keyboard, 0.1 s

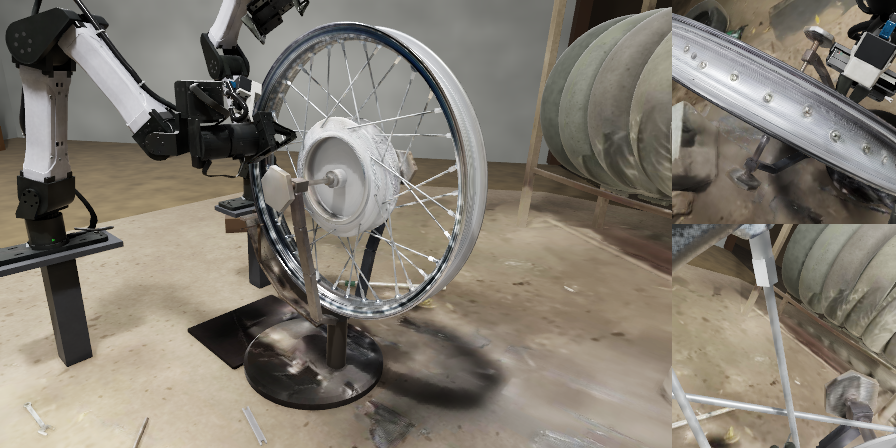R -86 116 850, 73 0 68, 60 -47 -64, 0. L -117 -91 978, 25 56 -79, -82 55 13, 92. Camera 593, 1 33 95, 100 -3 0

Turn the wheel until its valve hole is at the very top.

R> a1 f1
